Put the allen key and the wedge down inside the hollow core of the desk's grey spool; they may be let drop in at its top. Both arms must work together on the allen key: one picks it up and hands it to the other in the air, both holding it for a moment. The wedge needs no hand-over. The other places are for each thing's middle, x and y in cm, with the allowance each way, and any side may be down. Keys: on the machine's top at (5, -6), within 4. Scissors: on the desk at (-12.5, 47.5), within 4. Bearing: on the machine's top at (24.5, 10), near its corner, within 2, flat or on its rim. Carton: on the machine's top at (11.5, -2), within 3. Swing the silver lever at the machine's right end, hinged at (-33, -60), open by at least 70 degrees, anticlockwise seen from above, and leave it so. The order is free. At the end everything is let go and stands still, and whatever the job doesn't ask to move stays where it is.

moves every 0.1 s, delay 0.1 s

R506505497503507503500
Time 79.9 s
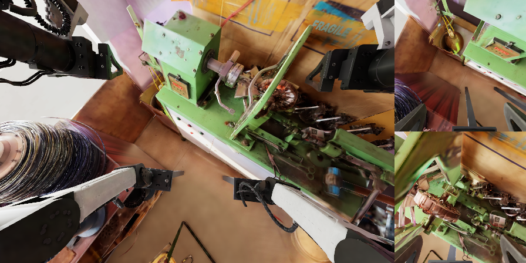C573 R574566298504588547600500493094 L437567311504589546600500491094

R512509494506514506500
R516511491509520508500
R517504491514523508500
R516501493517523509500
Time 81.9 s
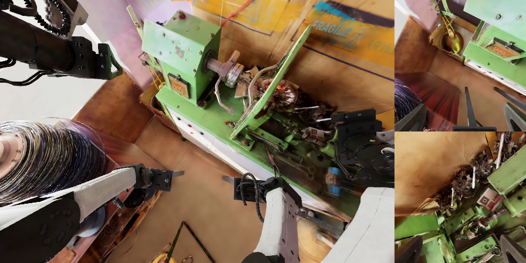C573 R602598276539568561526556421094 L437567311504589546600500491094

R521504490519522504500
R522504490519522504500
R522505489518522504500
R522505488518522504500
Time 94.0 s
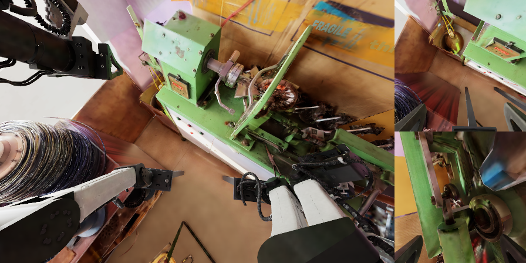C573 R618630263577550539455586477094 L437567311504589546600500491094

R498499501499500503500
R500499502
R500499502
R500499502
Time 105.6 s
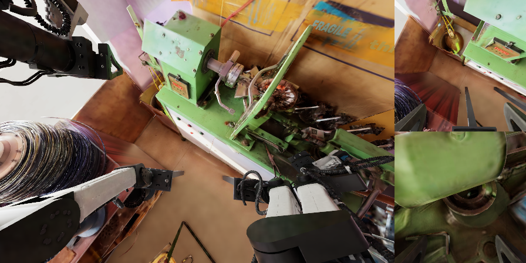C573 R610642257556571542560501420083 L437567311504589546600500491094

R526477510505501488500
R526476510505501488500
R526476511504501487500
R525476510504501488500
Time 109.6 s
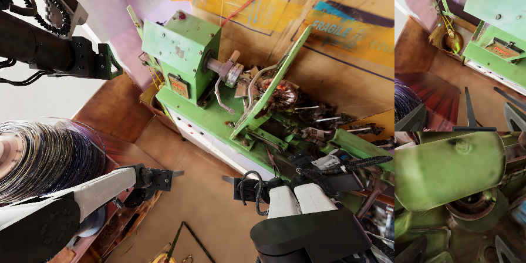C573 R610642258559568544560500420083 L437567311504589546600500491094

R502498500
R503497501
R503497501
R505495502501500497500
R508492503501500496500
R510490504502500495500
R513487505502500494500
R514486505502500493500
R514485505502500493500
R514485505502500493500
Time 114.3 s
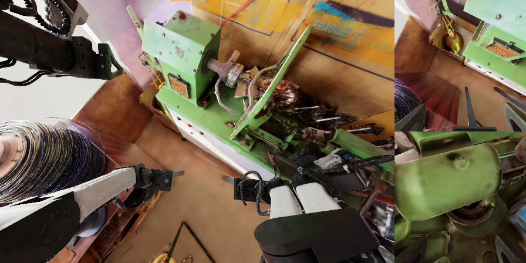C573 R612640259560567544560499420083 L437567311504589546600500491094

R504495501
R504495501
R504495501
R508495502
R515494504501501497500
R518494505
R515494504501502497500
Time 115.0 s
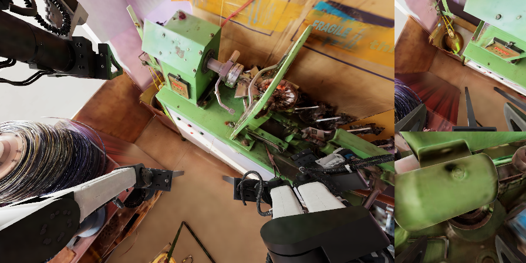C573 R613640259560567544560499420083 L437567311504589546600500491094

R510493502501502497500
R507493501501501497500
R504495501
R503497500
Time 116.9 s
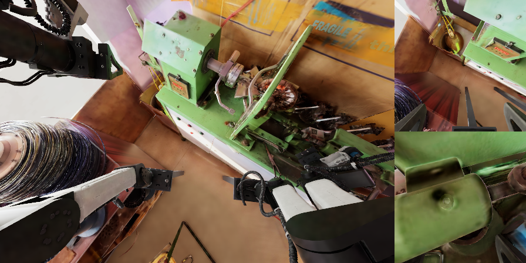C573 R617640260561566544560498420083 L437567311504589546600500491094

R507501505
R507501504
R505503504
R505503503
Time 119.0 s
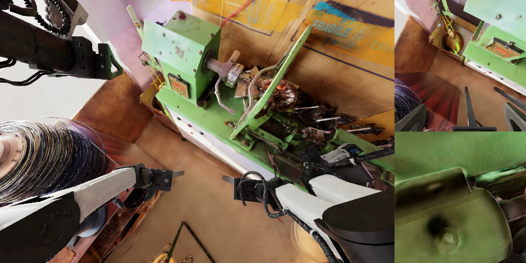C573 R620641264561565545561498421068 L437567311504589546600500491094

R501501496499502500484
R501501496499502500492
R501501496499502500492
R501501496500502500492
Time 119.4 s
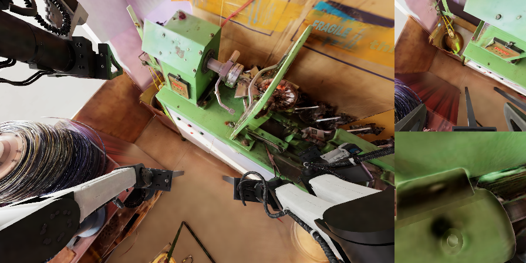C573 R620641264561565545560498420068 L437567311504589546600500491094

R501501496
R501501495
R501501496
R501501496
R500501497
R501501496
R501501496
R501501496
R500501497
R501501497
R501501496
R501501496
R498501495 L491509492498496499500
R495500494 L482518484497491499500
R493499492 L476526477496488498500
R489497490499501501490 L474525475497487498493
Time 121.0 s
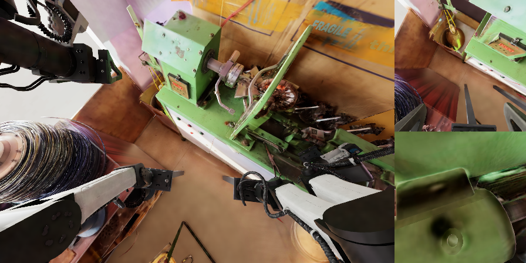C573 R620641263561565545560498420068 L434572308502591542600499496094

R487496489 L475523476499487499493
R486495489499500502490 L476523478499487499500
R484495489498498503490 L477525478499488499500
R482495490497497504490 L476525479499488499500
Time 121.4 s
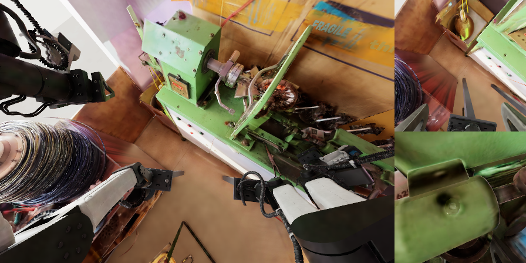C573 R617639261561566543559498419068 L425580299497593537599498513088

R480495490497495505490 L476526479499488499500
R478494493496493508490 L478526479500489499492
R477492495495492510490 L479526478500490500492
R477487499495490510490 L479526478500490500500
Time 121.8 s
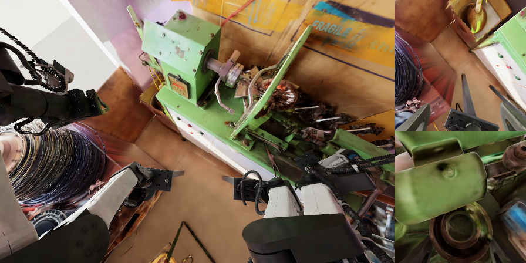C573 R612638257557572540559498419068 L416590291492594532595497531082

R478482501495489510490 L480525478500490500500
R476482502494489511490 L479526478500490500500
R474482502494488512490 L480527478500490500500
R473480502493488512490 L481528478500490501493
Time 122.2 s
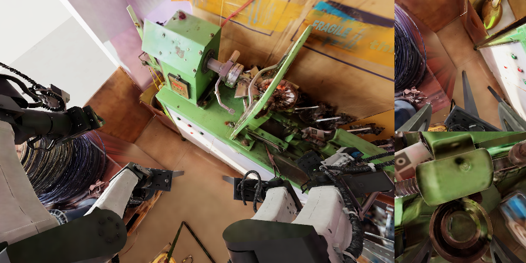C573 R607634256547580537564498423068 L409599282489596527588497547081

R473478503492487512490 L481527478499490501493
R473476504491487511490 L480527477499490501500
R469477502490487509490 L480527476499490502500
R464480500489487508490 L480528474499490502500
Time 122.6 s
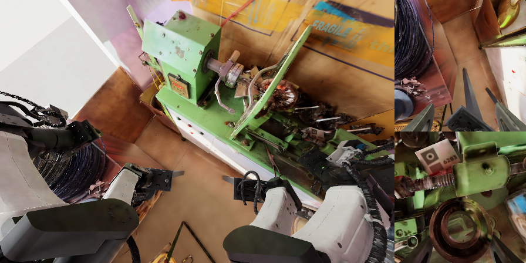C573 R601626258535586536572500431068 L402608274486596523580498560074

R460482498488487508490 L481529474498490502500
R457481496489486505490 L481528473498490502500
R456479495491487503490 L481529472498490502500
R455480494493487501490 L481530470497489501500
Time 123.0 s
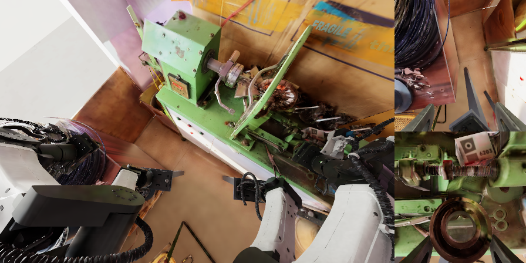C573 R590621260524592532583497445068 L397617264483597519569499572074

R455482491494487501490 L482530469497489502500
R457483489495487502490 L482530468496489502500
R463485488496489502490 L484527470496491502500
R462485486498488502490 L485526471496491502500
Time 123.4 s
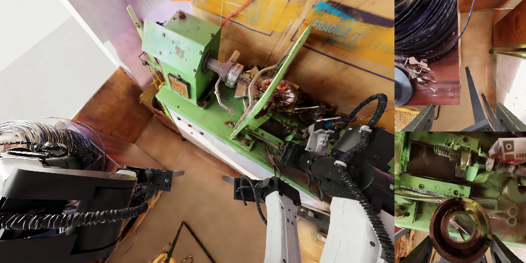C573 R575615262517593533594495466068 L391628253481597513555500583074

R460484485499485502490 L486525471496491502500
R470487485499490502490 L491519478496494502500
R473487484499490503490 L491519478496494502500
R472488483499488503490 L491520476496494502500
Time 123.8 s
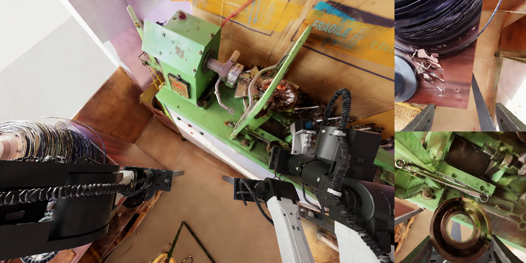C573 R564610260509593537599497484068 L387633246478597509546502589074

R465486483501482504490 L491524471496491501500
R464485483502481506490 L492525469496490501500
R467485483501484506490 L494517479497494501500
R468485485500485506490 L496510488497498501500
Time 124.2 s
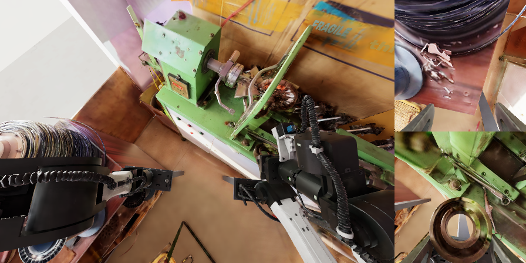C573 R551607258494592538599502511068 L385639239477597505536503593074

R466486490500488506490 L498505495497502501500
R467487496500492505490 L502504497
R475491500500497503490 L504505497
R473491508503500503490 L505505498
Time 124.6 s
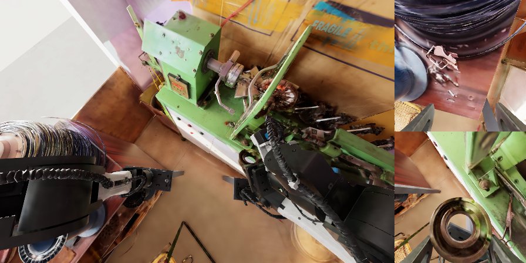C573 R538604253480592533594507534068 L383640238475597504535505594074

R468489514506501504490 L506505498
R460488517507499504490 L506505498
R469489517507501504490 L506505498
R468490521508504504490 L506505498
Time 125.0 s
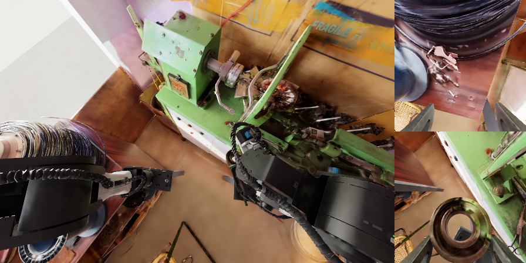C573 R526604255479593532591507540068 L383640238475597504535505594074

R467491523510505503490 L506505498
R460491526511504503490 L505505498
R468491523509504503490 L504504499
R469492526510506503490 L502502499
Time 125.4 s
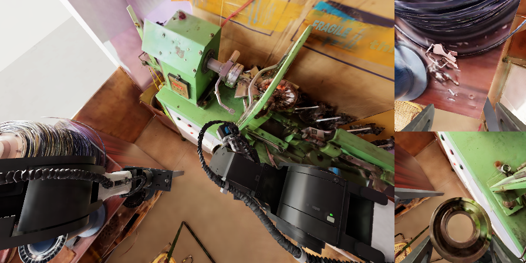C573 R516606260482592535592504539068 L384641237476597503536506593074

R469492529512507503490 L501502499
R463494532513507502490
R472494527511506502490
R472493529512507503490
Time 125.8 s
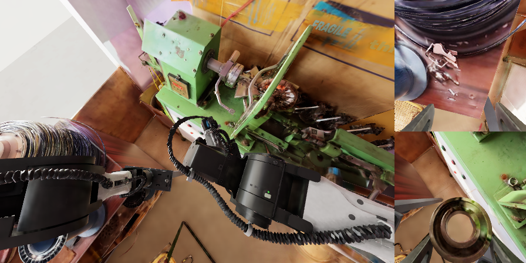C573 R508607265484590540594501535068 L384641237476597503536506593074

R472493532513508503490
R467497536513509501490
R474496530512507501490
R475495532512507502490
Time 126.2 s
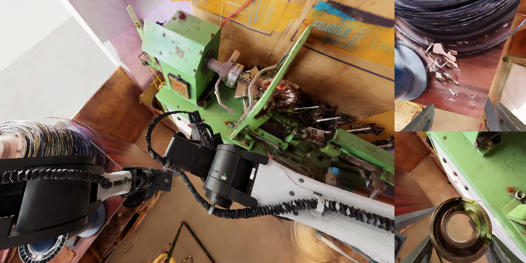C573 R497611273488587547595497530068 L384641237476597503537506593074

R475495534513508502490
R471498539513509501490
R478497534512508501490
R481497535512509501490
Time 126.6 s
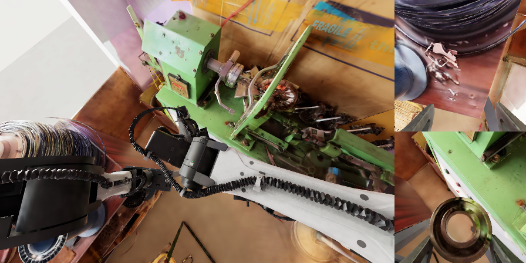C573 R488615280490584553597495526068 L384641237476597503536506593074

R481497538513509501490
R477500544513511500490
R484498537512509500490
R485498538512509500490
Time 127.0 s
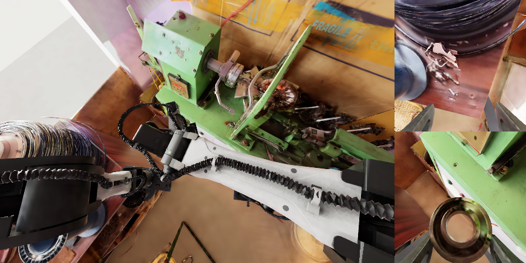C573 R481618287493582557598494521068 L384641237476597503536506593074

R485497539512509501490
R480500545512510500490
R487499538511509500490
R488500537511509500490
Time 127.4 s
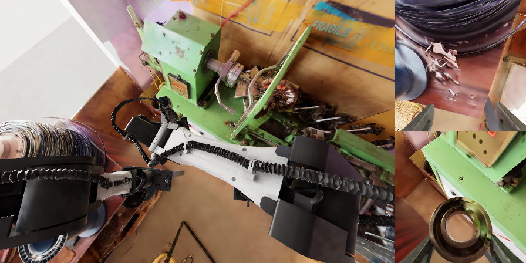C573 R472622297496578562599494515068 L384641237476597503536506593074

R487500539511509500490
R482502545512510500490
R488499538511508500490
R490499537511508500490
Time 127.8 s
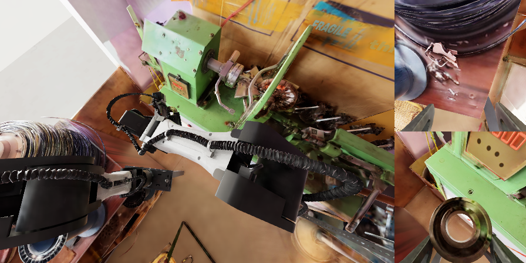C573 R466626304498575566599494510068 L384641237476597503536506593074

R489499538511508500490
R482501544512509500490
R489500537510508500490
R492501537509508499490
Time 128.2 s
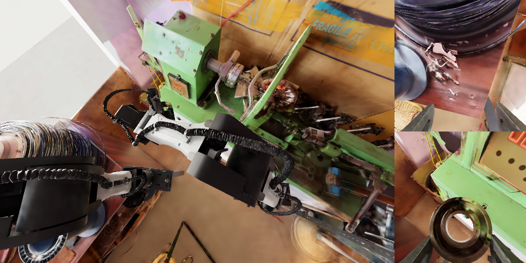C573 R457631314499572570600496506068 L384641237476597503536506593074

R492501539509508499490
R490501541510508500490
R500505539508507498490
R509506535506505497490
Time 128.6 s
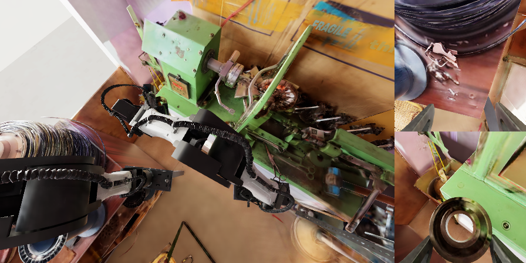C573 R451634321499569572600499503068 L384641237476597503536506593074

R511503533506504497490
R510497528506503497490
R506495524506503498490
R504495521506502498490
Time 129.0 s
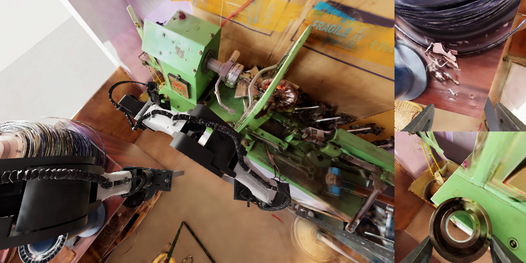C573 R453639328502569573600498500068 L384641237476597503536506593074

R504496520505502498490
R506498521505502497490
R508497520504502497490
R508498519504502497490
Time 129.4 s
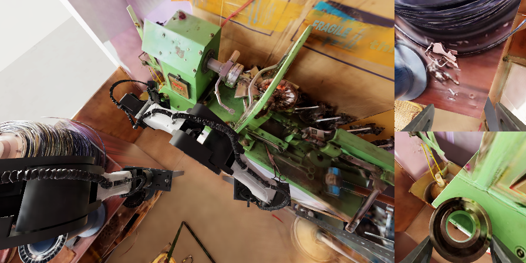C573 R452640330502568573600498500068 L384641237476597503536506593074

R507498518504502498490
R505498517504502498490
R505498515504502498490
R506498513503501497490
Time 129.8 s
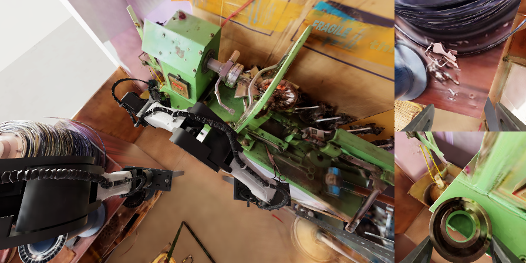C573 R452641332501567574600498499068 L384641237476597503536506593074

R508497512503501497490
R508497511503502497490
R508498511503502497490
R508497511503502497490
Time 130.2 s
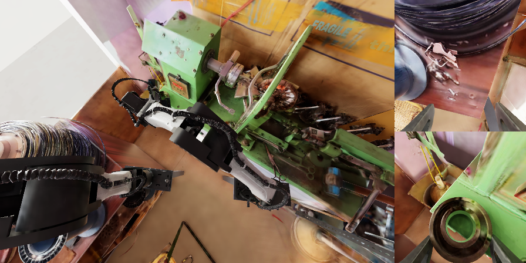C573 R452641332501567574600498500068 L384641237476597503536506593074

R508497511503502497490
R508497511503502497490
R508497511503502497490
R508497511503502497490
R508497510503502497490
R507497507502502498490
R504497504
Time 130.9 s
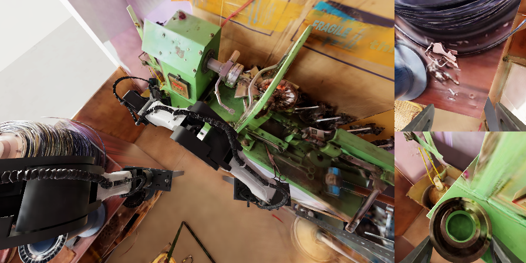C573 R454641334503566575600497499068 L384641237476597503536506593074

R502497501
R501497501
R501497501
R501497501
R501497501
R501497501
R501497500
R501498500
R501498500
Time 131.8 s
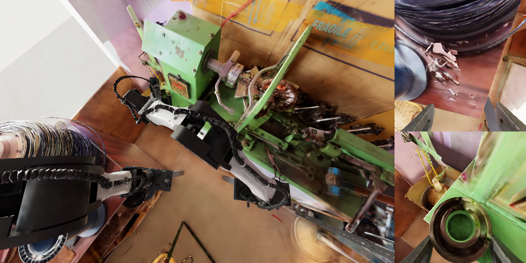C573 R454641335503566575600497498068 L384641237476597503536506593074

R501498500
R501498500
R501500500
R501502500
R500502500501500499515
R500502499501500499515
R500501499500500500510
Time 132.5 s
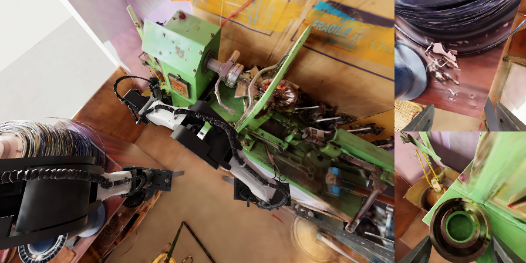C573 R454640336504565576600497497076 L384641237476597503536506593074

R501507496
R501509494496498499500
R501509494496498499500
R501498484496498499500 L497502500500493502500
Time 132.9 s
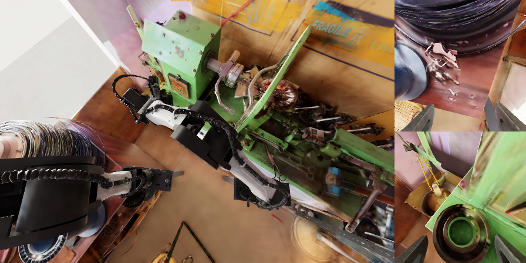C573 R454639337504563578600498496081 L384641237476597503536506593074

R501487474496498498500 L493504499500486504500
R502486474496498498500 L493503499500486505500
R505480463495498498500 L490502499500484506500
R507474455494498499500 L488501500500484507500
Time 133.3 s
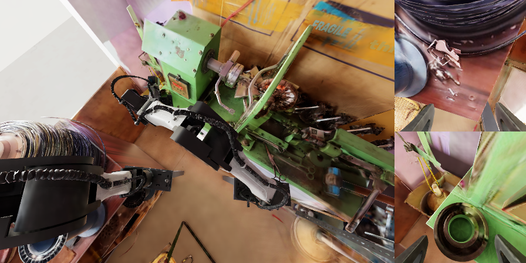C573 R454637335505562578600496497081 L384643236475597500527507596074

R510473451494498499500 L487502500501483507500
R518472452492498498494 L487502499501482507500
R526475454491497497494 L487502499500482507500
R533478455489497496500 L487501499500482508500
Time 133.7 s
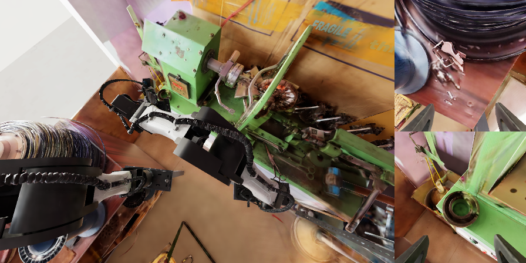C573 R454628324503563578600497499077 L382644236471596496513508599074

R527486464489497496500 L489500499500485507500
R525487463488496497494 L489500498500485507500
R526489458487495497494 L489500498500484507500
R532488452485494496500 L489501499500483508500
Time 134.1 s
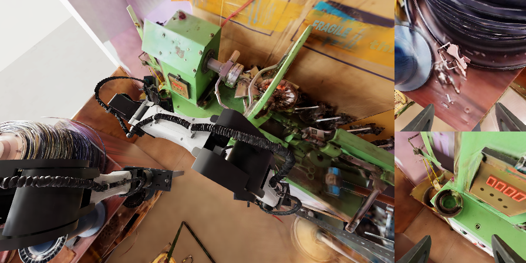C573 R462619317504565576600494500071 L380645235467594491498508600074

R524490458486494498500 L490500499500486507500
R524488458486494499494 L489500498500486507500
R528491456486494499494 L488499497500485508500
R533491451485493498500 L488500498500483509500
